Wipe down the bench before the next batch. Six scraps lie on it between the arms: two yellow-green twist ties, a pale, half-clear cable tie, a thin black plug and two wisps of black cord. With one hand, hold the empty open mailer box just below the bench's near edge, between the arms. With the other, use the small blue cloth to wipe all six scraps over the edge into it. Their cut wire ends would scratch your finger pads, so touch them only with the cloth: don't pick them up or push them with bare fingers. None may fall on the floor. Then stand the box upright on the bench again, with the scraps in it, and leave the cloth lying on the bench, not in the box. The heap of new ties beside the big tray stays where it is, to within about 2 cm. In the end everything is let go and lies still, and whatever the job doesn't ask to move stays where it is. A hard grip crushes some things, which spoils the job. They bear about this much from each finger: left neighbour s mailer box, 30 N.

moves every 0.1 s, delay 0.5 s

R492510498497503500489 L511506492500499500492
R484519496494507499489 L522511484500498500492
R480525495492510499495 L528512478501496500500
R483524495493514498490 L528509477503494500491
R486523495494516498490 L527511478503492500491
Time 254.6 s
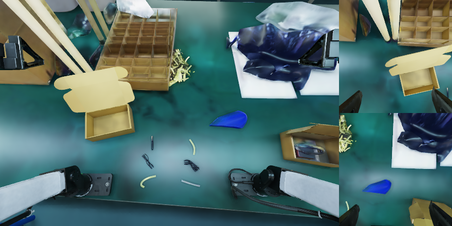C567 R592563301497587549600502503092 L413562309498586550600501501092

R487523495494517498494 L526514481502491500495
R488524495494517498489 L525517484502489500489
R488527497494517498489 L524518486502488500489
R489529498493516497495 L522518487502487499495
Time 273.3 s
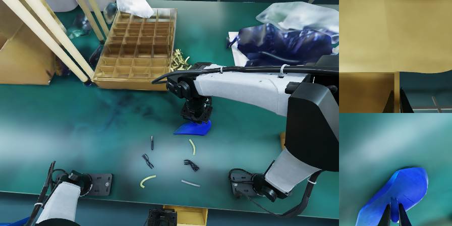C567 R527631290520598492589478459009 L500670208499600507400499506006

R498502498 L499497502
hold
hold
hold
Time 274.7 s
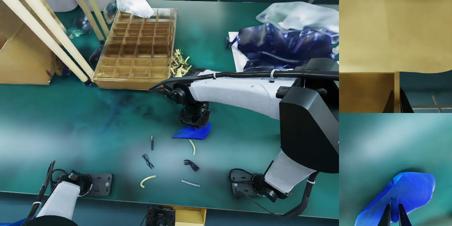C567 R526633284522597489589475461009 L499669210500600507400499507006

R500497455500504502491
R500497455500504502491
R500498455500504502491
R500498455500505502491
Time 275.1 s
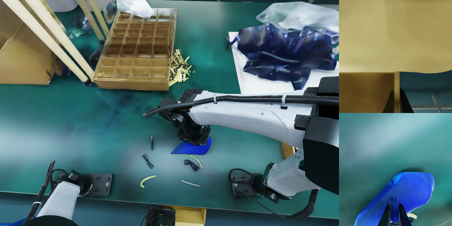C567 R525633269522597489589475463009 L499669210500600507400499507006

R500498456500505502491
R501498456500505502491
R501498460500505501491
R502498465500506501491
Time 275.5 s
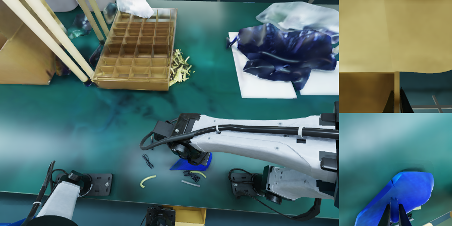C567 R524633254522597490590476463009 L499669210500600507400499507006

R502499471500506501491
R503499473500505501491
R503498473500504502491
R503498473500504502491
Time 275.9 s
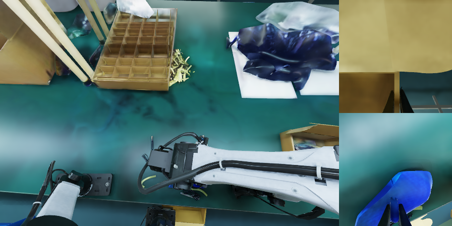C567 R523633239522597491590476464009 L499669210500600507400499507006

R503498482499504501491
R504498492499504501491
R504498505499503501491
R504498512
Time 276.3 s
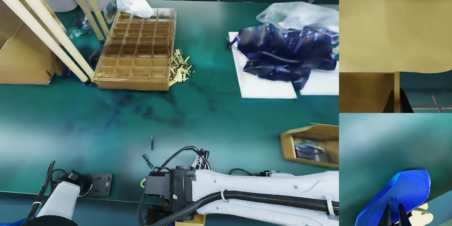C567 R522633229522597492589476462009 L499669210500600507400499507006

R504497517
R505497521
R506497530
R509497540501497502491
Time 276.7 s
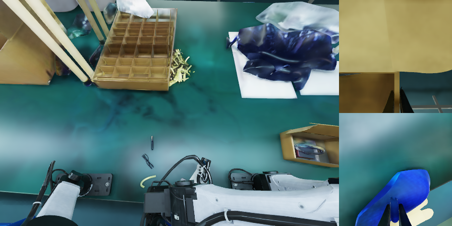C567 R522633224522597491589476460009 L499669210500600507400499507006

R509497541502496502491
R509498543502495502491
R509498545502494501491
R508498543502494501491
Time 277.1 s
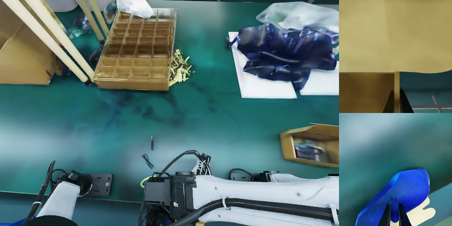C567 R521633228521597489587476457009 L499669210500600507400499507006

R505498544503494501491
R504499546502494501491
R504500544502494500491
R504500544502494500491
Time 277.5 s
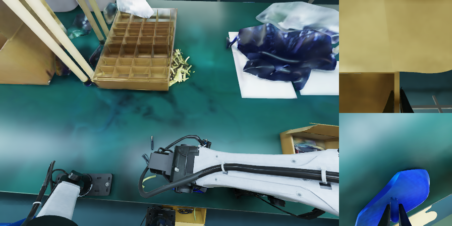C567 R522632240520597487586476456009 L499669210500600507400499507006

R504499545502494499491
R504499543502495499491
R503499544502495499491
R503500545502495499491
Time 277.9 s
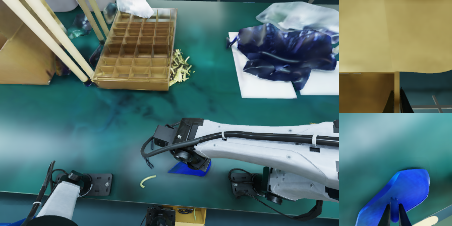C567 R523632254519597487587477456009 L499669210500600507400499507006

R503500543502495499491
R502499543502495499491
R499499544502495499491
R498499542502495499491
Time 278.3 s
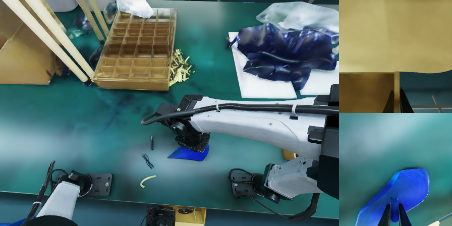C567 R522632267519597487587477456009 L499669210500600507400499507006

R490500536502496499491
R481499531501496499491
R477500527502497499491
R472500519502497499491
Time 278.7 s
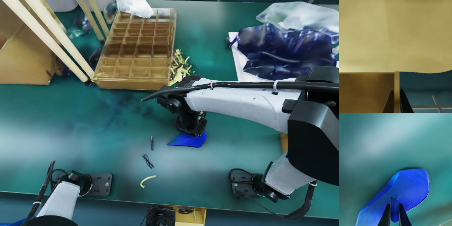C567 R521632280519597487587478457009 L499669210500600507400499507006

R468500511
R467500506
R465501502
R467501502
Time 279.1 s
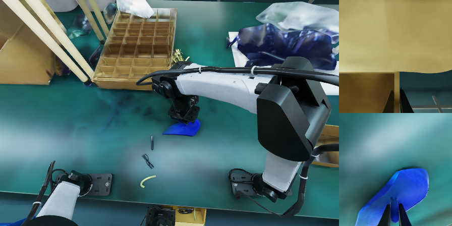C567 R515631291519597488588478458009 L499669210500600507400499507006

R470502502
R480502501
R484502500
R486501499
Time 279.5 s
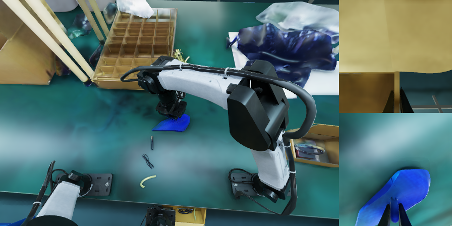C567 R504631294520597488589477461009 L499669210500600507400499507006

R485502498
R488502497
R490502498
R492502499
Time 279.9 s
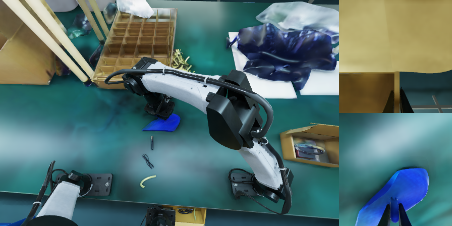C567 R494632294520597490589477461009 L499669210500600507400499507006

R492502499
R492503498
R493503498
R496503499
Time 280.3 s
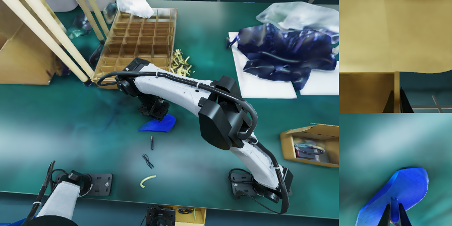C567 R489631293520597490589478460009 L499669210500600507400499507006

R498502500
hold
hold
R501502500
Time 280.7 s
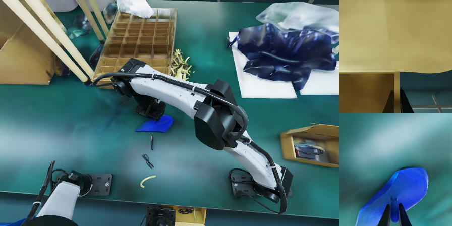C567 R486632293520597490589478460009 L499669210500600507400499507006

R501502500
R501502500
R501502500
hold
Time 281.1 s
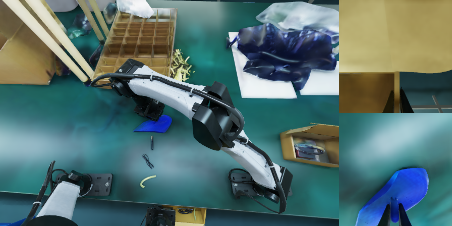C567 R485632293520598490589478460009 L499669210500600507400499507006

hold
hold
R500500489 L486501499
R499500478 L471501498
R499498471 L462500498
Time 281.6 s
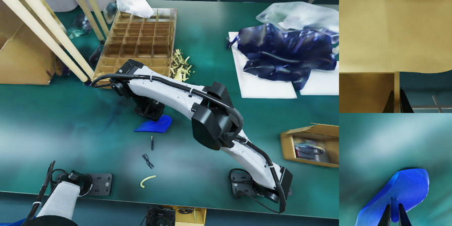C567 R485632293520597490589478460009 L499669210500600507400499507006

R497493465 L459500497
R496493462 L459500498
R496492464499501502491 L459501500
R496491464498502503491 L458501501
R496491463498502503491 L458501502
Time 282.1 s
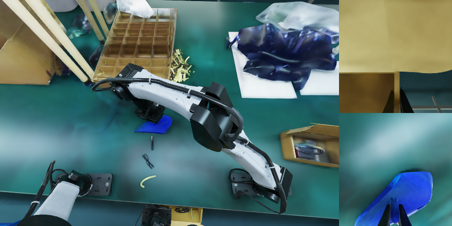C567 R486634290522597491588476460009 L494669210500600507400499507006

R496490464498502503491 L460501503
R495490463498502503491 L459502505
R495490463498502504491 L458502506500497501500
R496490465499502504491 L459502507500497502500
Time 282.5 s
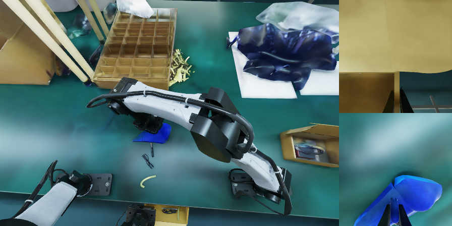C567 R486635280524597492588475461009 L480669210501600507400500508006

R496490460498502504491 L473501504500497502500
R496490455498502503491 L487501501500497502500
R495489452498502503491 L496501498
R495489451499502503491 L496501498
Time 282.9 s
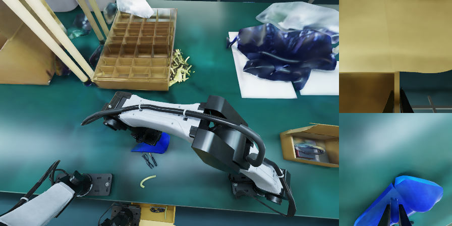C567 R485635270524597492588474461009 L467669211501600507400501509006

R495489451499502504491 L496501498
R496489452499503504491 L497501498
R497489457498503504491 L497501499
R497489462498503503491 L498501500
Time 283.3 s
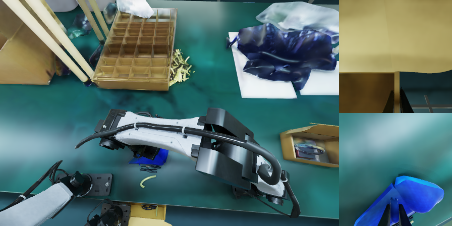C567 R484635258524597492588475461009 L460669213501600508400500507006

R497488467498503503491
R497489469499503503491
R496489470499503504491
R496489471499502504491
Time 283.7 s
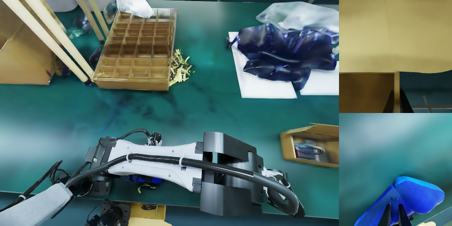C567 R483635243524597493589475462009 L459669213500600508400500507006

R497489480498502504491
R497489488498502504491
R498488501498502504491
R498488510499501504491
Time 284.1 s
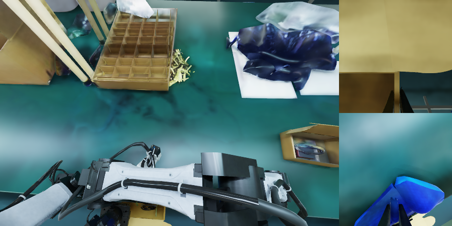C567 R482635233524597492588475461009 L459669212500600507400500506006

R499487515499501504491
R499487519499500505491
R503487531499500505491
R509487540500499504491
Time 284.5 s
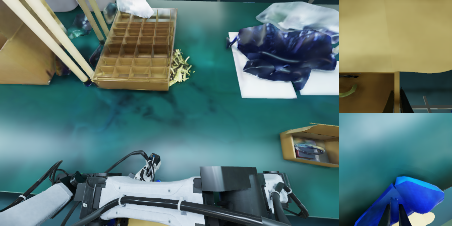C567 R482635227524597492588474460009 L459669213500600507400499506006

R511487541500498504491
R513488542501497505491
R516489542502496505491
R516488539502496504491
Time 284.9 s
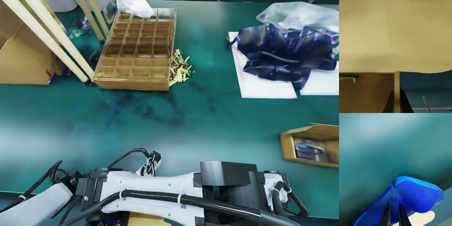C567 R482635230524597490587474459009 L459669213499600508400499506006

R518489541503496503491
R519490542503496504491
R519490539503496504491
R521489541503496503491
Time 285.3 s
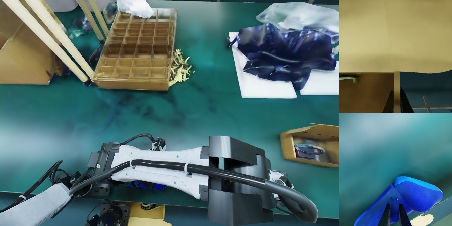C567 R486635242524596487586473457009 L459669213499600508400499506006

R524490541503496503491
R523490538503496503491
R525490538504495503491
R527490538504495503491
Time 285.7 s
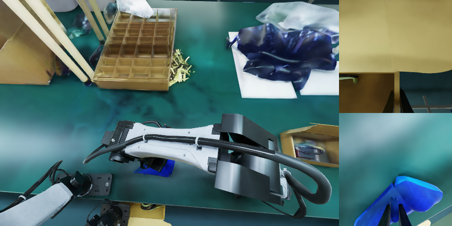C567 R491635253523596486586473457009 L459669213499600508400499506006

R526490535504495503491
R529490536504496503491
R529491533504495503491
R529491531503495502491
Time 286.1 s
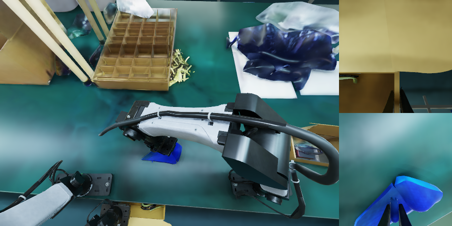C567 R498634264523596485586473457009 L459669213500600507400499506006

R521491523503495502491
R518491519504496502491
R517491517504496502491
R518491518504497502491
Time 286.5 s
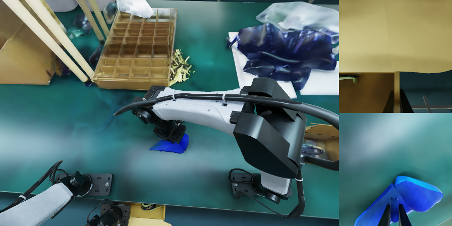C567 R505634274522596486586474457009 L459669213500600507400499506006

R517491517504497502491
R515491514504497502491
R513491513504497502491
R512491512504497502491
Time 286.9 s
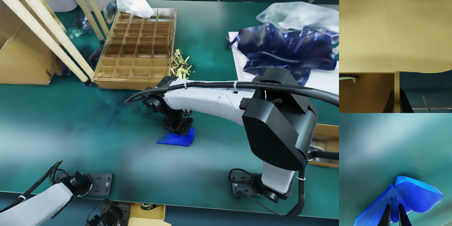C567 R511634280522596485587474458009 L459669213500600507400499506006

R512491512504497501491
R513491512504498501491
R511491511504498501491
R509491509504498502491
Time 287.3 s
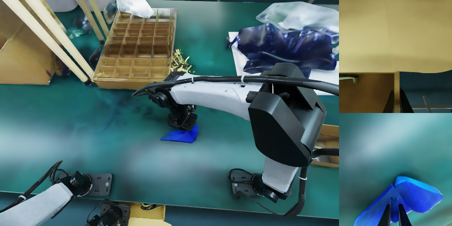C567 R515634283521597485587474459009 L459669213500600507400499506006

R507491507504498502491
R506491506504498502491
R505491506504498502491
R505491506504498501491
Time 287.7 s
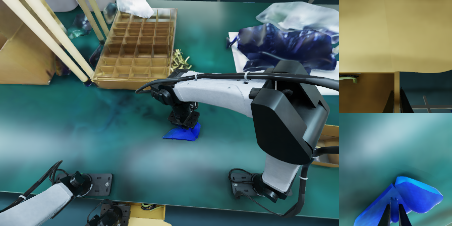C567 R517634285521597485588474459009 L459669213500600507400499506006

R504492505504499501491
R503496503
R502499501
hold
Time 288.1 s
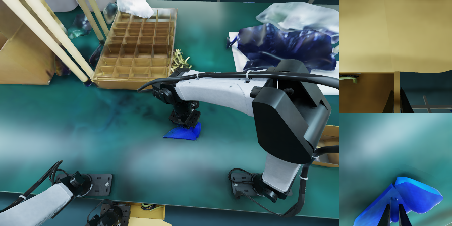C567 R518634285521597486588475460009 L459669213500600507400499506006

hold
hold
hold
R499500499499500500515 L502499485499500500500
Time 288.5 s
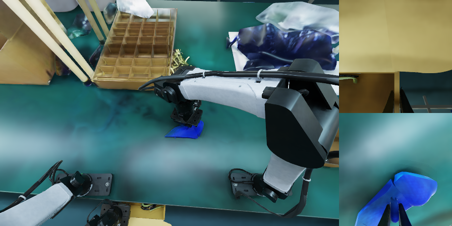C567 R519632287520597489589477460009 L459669213500600507400499506006

R499500499499500500515 L505499471498500500500
R499500500500500500512 L510495460496499499500
L511491459495497500500
L510479470493496501500
L510469479491497502500
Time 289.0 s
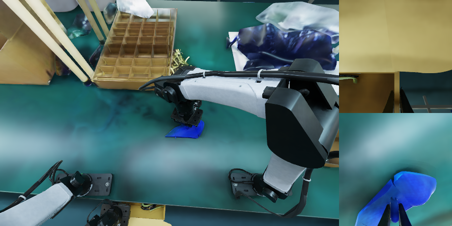C567 R519632287521597490589477460011 L459669212500600507400499507006

L510461484490498501500
R499495500 L516456483487499500500
R499490500 L517455485487500499500
R498485501 L516456488488501499500
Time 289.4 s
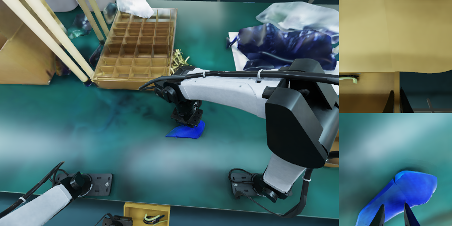C567 R519632287521597490589477460024 L463667201501600505400501509006

R497479502 L516456491488501499500
R496474504 L516455495487500499500
R497473504502500503500 L516454497487500499500
R506466505502500503500 L519448502485500499500
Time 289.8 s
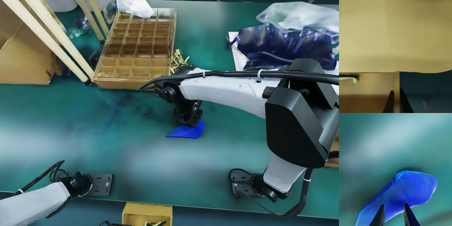C567 R519632287521597489589476460024 L466655198499600499400499505006

R516458506 L523443508483499498500
R524459509 L523455518483499497500
R528465510502499503500 L520469523483500496500
R531472508 L514481527486501497500
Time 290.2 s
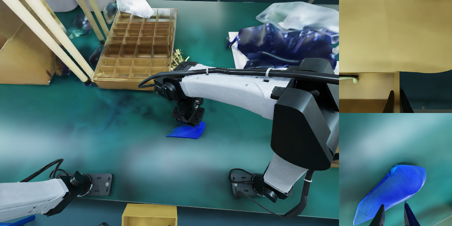C567 R520627286522597488588475460024 L470641198498600491400498503006

R536478506 L510486528487502497500
R539483504 L509487528488503496500
R544487502500497499500 L510487529488504495500
R533492501499497498500 L509488518490505494500
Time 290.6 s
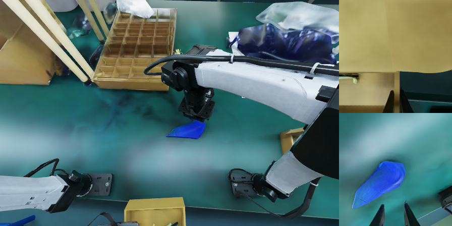C567 R526615287520597488588477459024 L476626205499598479400498494006

R534495500499497498500 L509491519490505494500
R537498500498497498500 L507495524490504495500
R545497500498497498500 L507497531490502495500
R533497501499496499500 L506496521492504495500
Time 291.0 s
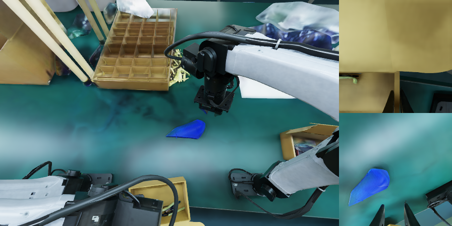C567 R538607290518598490588480457024 L479624218499596470401495488006

R518499499499496499500 L507500520492505494500
R507501498499496499500 L507504520491504494500
R504502497498497498500 L506506522492502495500
R503502497 L506505518493503494500
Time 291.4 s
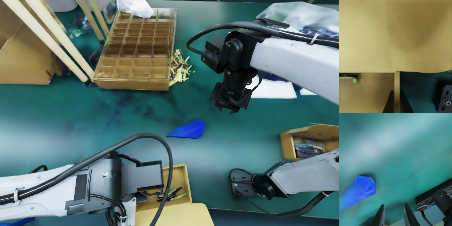C567 R549605291518598489588479457024 L480623229502593464401496485006

R503502498 L508501512494503493500
R503502498 L508503507494503493500
R502502498 L508504504495502494500
R502501498 L507505503495501494500
